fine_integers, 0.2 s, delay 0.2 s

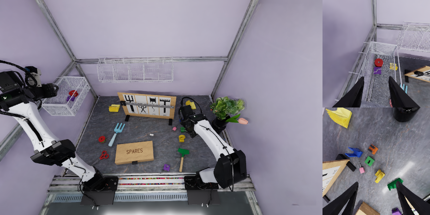R 295 -252 151, 35 -14 -93, -79 -57 -22, 78. L 386 522 442, 86 15 -49, 16 -99 -1, 50. Camera -120 -66 886, 63 0 -77, -1 -100 -1
29477,-25247,15077,-26760,14385,-5947,7815,38635,52184,44234,-26299,-2066,-15275,5015

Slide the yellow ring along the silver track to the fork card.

28672,-23475,12962,-24611,18960,-2668,7784,38772,52454,43782,-26420,-2142,-15146,4943
